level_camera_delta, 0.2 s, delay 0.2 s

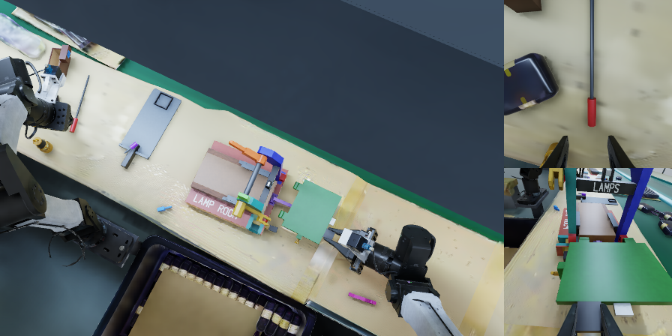R 182 968 113, -82 34 46, 46 -8 88, 22. L -481 986 408, 1 97 24, 99 3 -14, 40. Camera 1053, 0 96 27, 100 0 0

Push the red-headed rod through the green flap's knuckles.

R500500500500500500478 L501508503499502497501
